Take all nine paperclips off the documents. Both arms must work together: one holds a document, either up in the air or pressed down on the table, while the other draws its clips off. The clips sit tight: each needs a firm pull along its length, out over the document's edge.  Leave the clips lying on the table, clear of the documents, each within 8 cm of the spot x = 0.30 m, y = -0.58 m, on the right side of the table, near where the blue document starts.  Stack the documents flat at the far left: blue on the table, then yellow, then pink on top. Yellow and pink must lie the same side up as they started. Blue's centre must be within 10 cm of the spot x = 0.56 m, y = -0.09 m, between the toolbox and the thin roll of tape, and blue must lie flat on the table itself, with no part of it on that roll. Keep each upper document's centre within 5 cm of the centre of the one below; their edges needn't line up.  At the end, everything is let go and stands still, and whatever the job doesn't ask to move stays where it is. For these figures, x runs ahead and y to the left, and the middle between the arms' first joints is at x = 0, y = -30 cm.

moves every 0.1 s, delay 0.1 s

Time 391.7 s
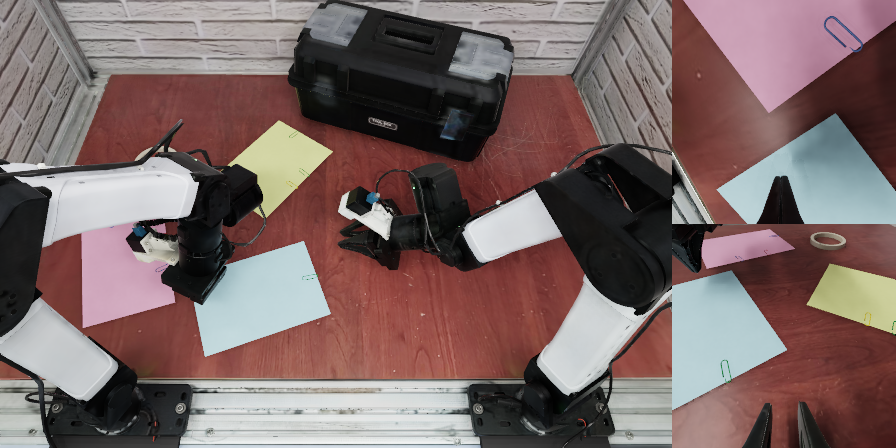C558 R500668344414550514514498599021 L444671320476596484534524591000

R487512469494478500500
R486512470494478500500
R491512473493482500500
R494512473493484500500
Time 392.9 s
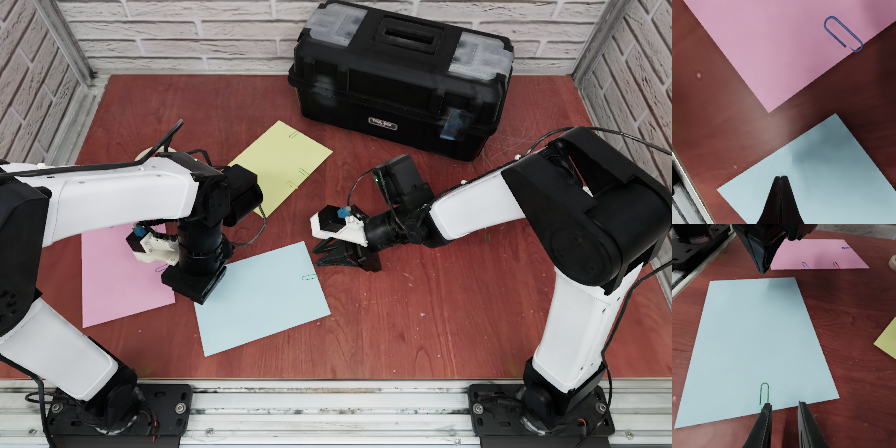C558 R491670336414550487482495598021 L444671320476596484534524591000

R503508483491495500500
R503508483491495500500
R503508483491495500500
R502507486493496500500
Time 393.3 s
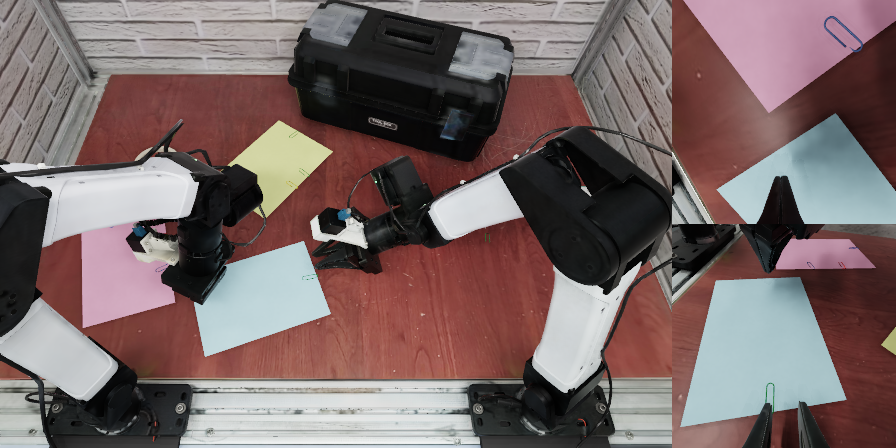C558 R492670334415550483480498598021 L444671320476596484534524591000

R502505490495497500500
R501502494497498500500
R501501496
hold
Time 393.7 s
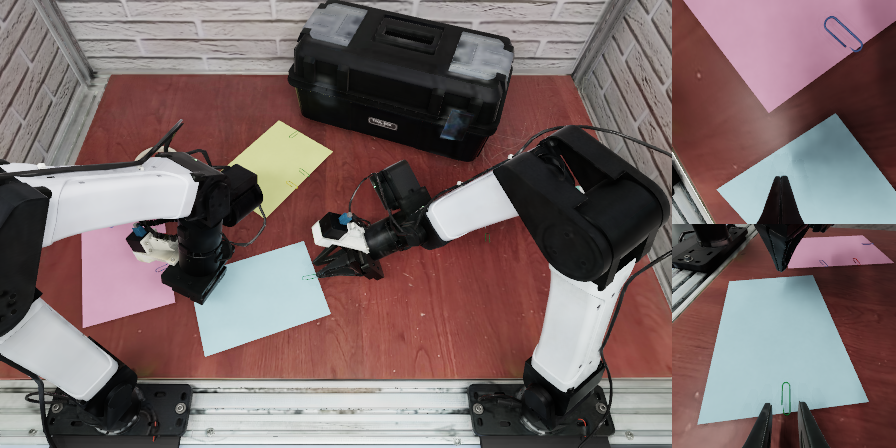C558 R492671332415548479477502597021 L444671320476596484534524591000

hold
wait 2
R493502500 L512501504
R488504500 L522503506499501500500
R485504500 L529503509
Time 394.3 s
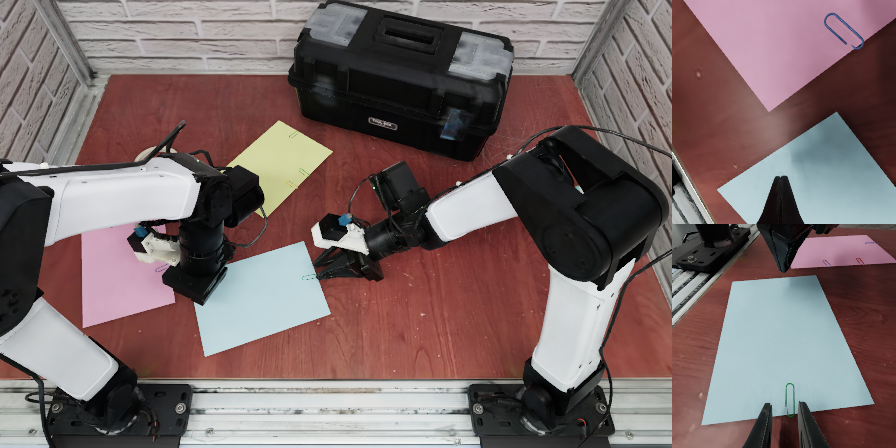C558 R491672330416548477475503597021 L446672320474595482536526590000

R487502505 L524501510
R492502510503503500500 L514498508502497498500
R496506512503503500500 L506497505502496498500
R498510511503503500500 L504497505502497499500
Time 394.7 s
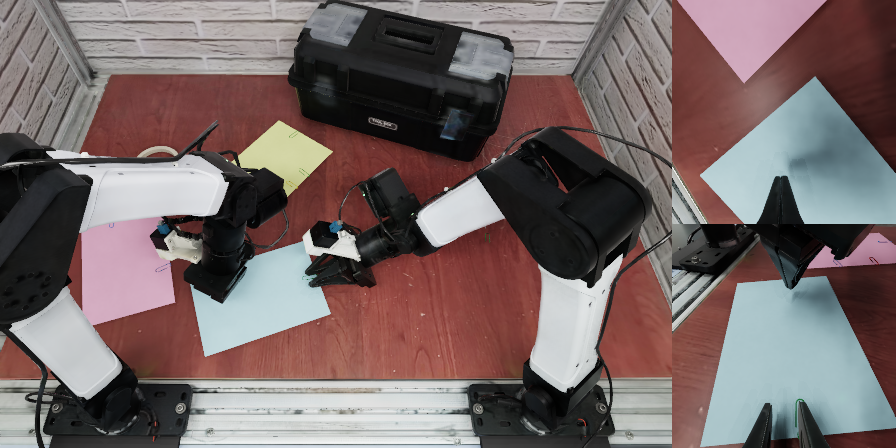C558 R489674328416548475474504596021 L451673321475595482537527589000

R498512510503503500500 L504497505502497499500
R498508510503503500500 L504497505502498499500
R501509509502504498500 L504497505502498499500
R504512507500504496500 L503497505
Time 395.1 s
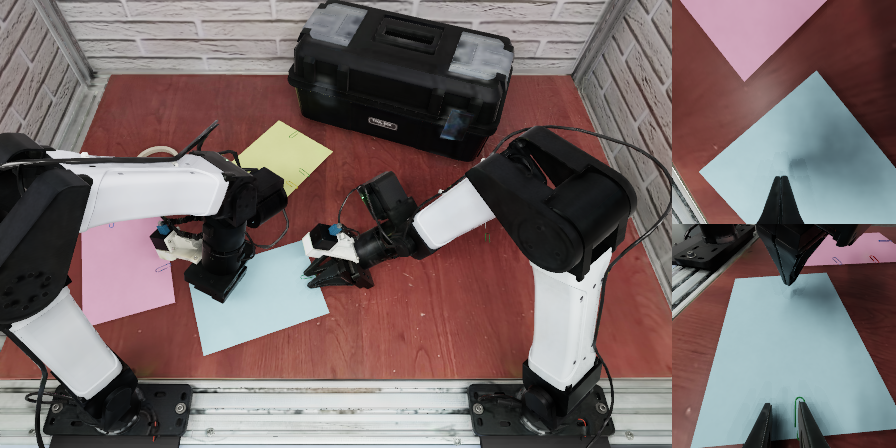C558 R488676329415547475473503596021 L451673322475595482536526590000

R504512506500504495500 L502498503
R506514505499505494494 L501499502
R507516504499505493494
R507516504499505493490
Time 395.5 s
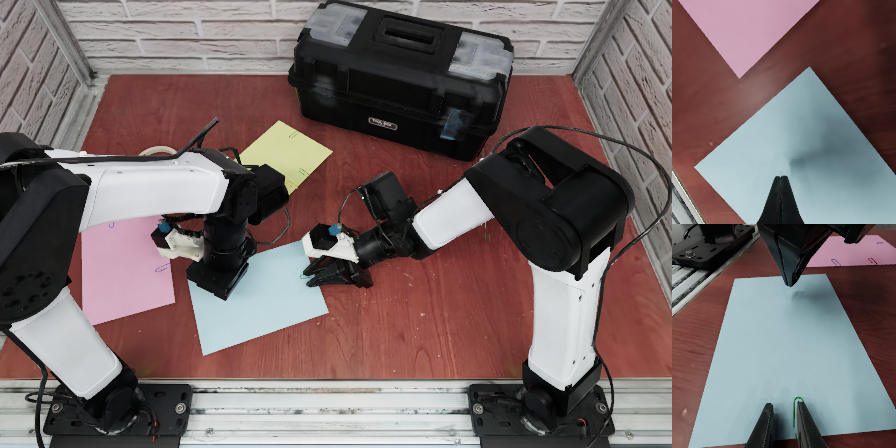C558 R488676330415547476473501596016 L452672323476596483535525590000

R508516503498505493494
R508516503498505493500
R508516502497505493500
R508516502497505493500
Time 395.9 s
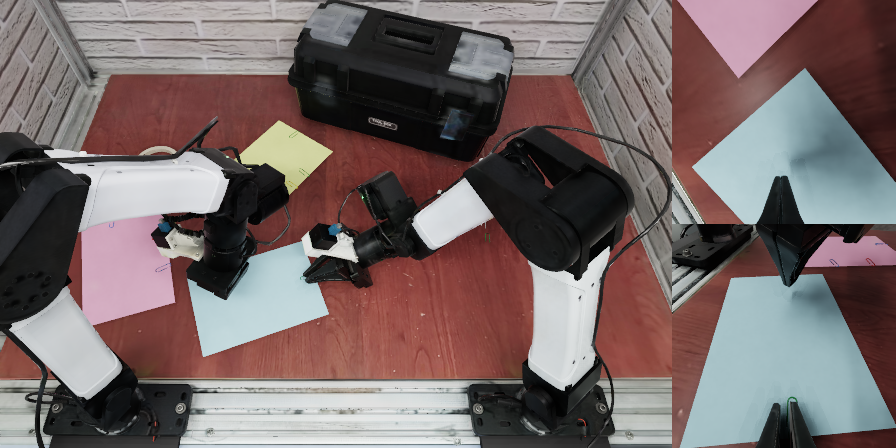C558 R488676330415547476474501596009 L452672323476596483535524590000

R508516502497505493500
R508515502497504493500
R508515501497504493500
R507514500498503493500
R507514500498503493500
R507514500498503493500
R507515500498503493500
R507514499498503493500
R507514500498503493500
R507514500498503493500
R507514500498503493500
R507514500498503493500
R507514500498503493500
R507514500498503493500
R507514500498503493500
R507514500498503493500
R507514500498503493500
R507514499498503493500
R507514499498503493500
R507514500498503493491
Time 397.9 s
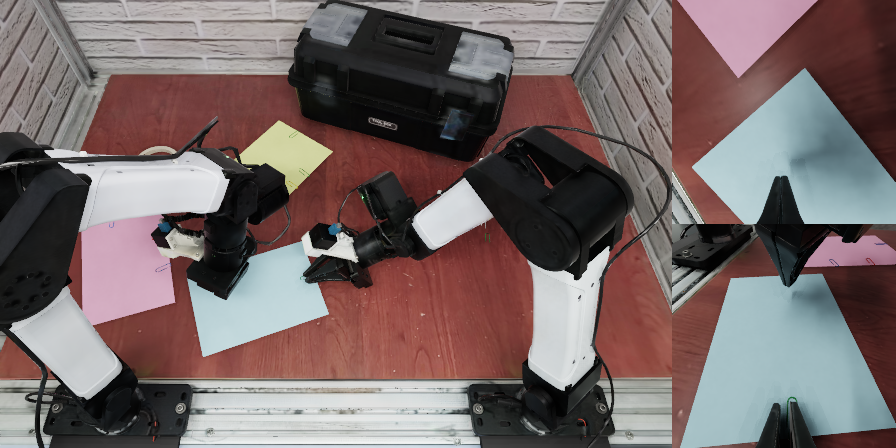C558 R488676330415547476474501596009 L452672323476596483535525590000

R507514500498503493491
R507514497497503493500
R507515498497503493500
R507515498497503493500
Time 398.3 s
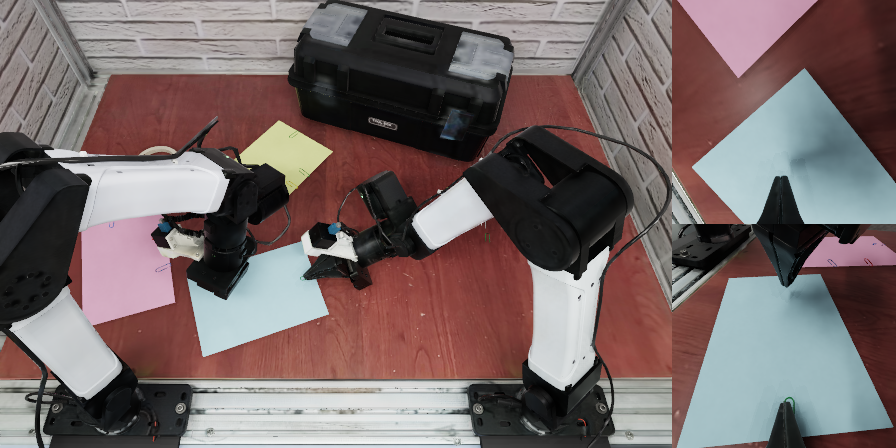C558 R487676330415547477474501597000 L452672323476596483535524590000

R508515498497503493500
R507515498497503493500 L498504499
R507514498497503493500 L497508499
R505508500498502496500 L497513498
R502501502500501498500 L497519498
R502500501 L499519501501500499500
R502500501 L502517505503500498500
R502500501 L502519508504500498500
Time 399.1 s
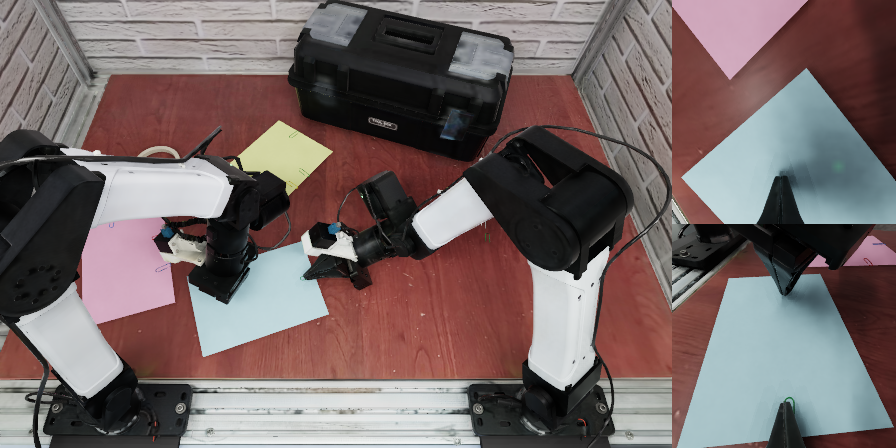C558 R487676330415547477474501597000 L452676322476595483535525590000

R502500501 L500524509505500499500
R502501501 L498533511506500499500
R502501501 L496542513507499500500
R510510502498504494500 L492546511507499501500
R518520504495507489500 L490549512508499502500
R525526505494510486500 L486548509507499504500
R532532506492512483500 L481548505506500506500
R536535507492514481500 L475546501504500509500
R539538506491515479500 L469545496502500512500
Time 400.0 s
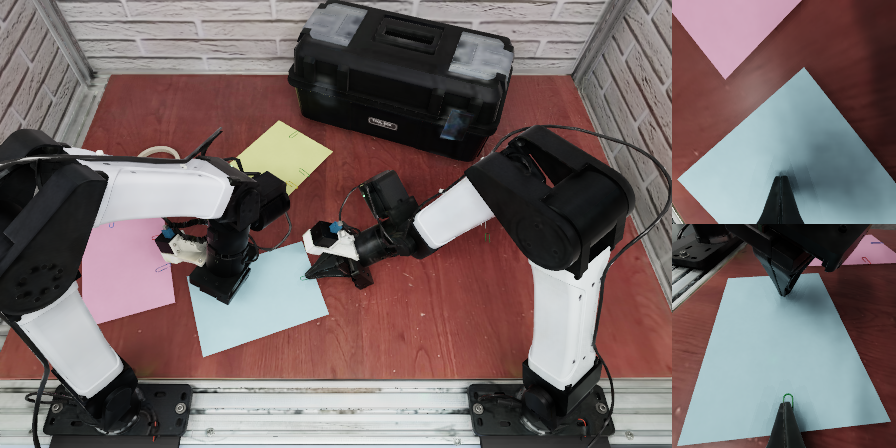C558 R489676331414547478476502597000 L452676322476595483535525590000

R540540505491515478500 L466544494501500513500
R540542506491515477500 L464544492500501514500
R540543506491515476500 L464544492500501514500
R541545506492515476500 L464544492500501514500
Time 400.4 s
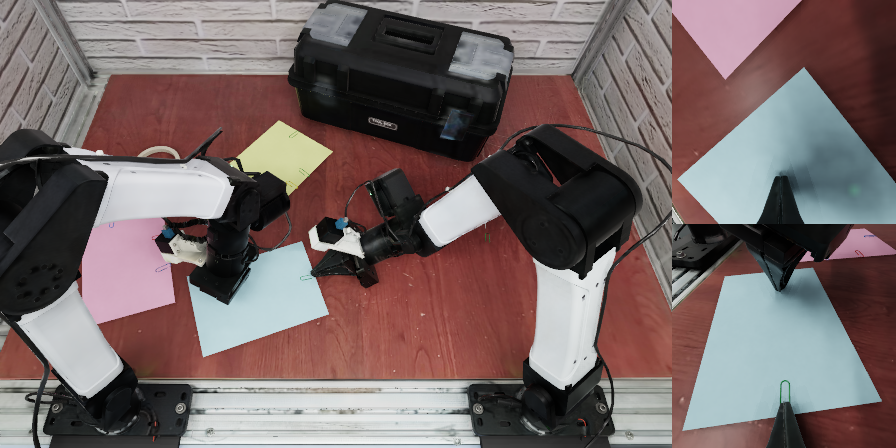C558 R492676333415548480480506598000 L452676322476595483535525590000

R536542501493512477500 L464544492500501514500
R533542499493511478500 L464544492500501514500
R534541501493511478500 L464544492500501514500
R537541500493511479500 L464544492500501514500
